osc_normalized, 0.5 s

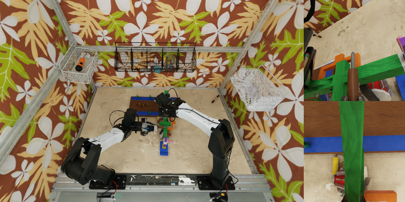R 382 -31 144, 49 0 -87, -3 -100 -2, 10. L 270 33 156, 15 -93 -33, -85 5 -52, 12. Camera -109 64 874, 63 0 -78, 0 -100 1

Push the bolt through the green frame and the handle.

[-0.003, 0.002, -0.016, 0.000, 0.000, 0.000, 1.00, -0.049, 0.234, 0.043, 0.014, -0.074, 0.002, 1.00]
